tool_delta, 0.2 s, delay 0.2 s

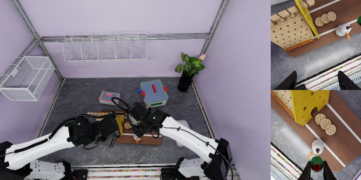R 8 718 318, -28 92 27, 71 1 70, 22. L -137 680 267, 16 91 37, 90 1 -43, 70. Camera 881, -1 77 64, 100 1 0

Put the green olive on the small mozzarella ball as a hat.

R496500515499499502478 L501499501500501500501
